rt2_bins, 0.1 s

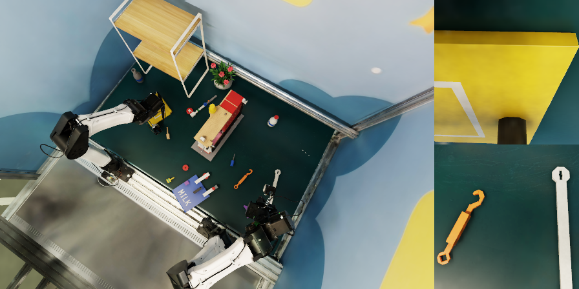R 238 -357 171, 55 16 -82, 26 -96 -1, 0. L 306 328 38, 20 46 -86, -93 36 -2, 37. Camera 183 -180 1007, 18 11 -98, 53 -84 1

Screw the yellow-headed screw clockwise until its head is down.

0 128 128 128 128 128 128 255 128 128 128 128 127 128 148
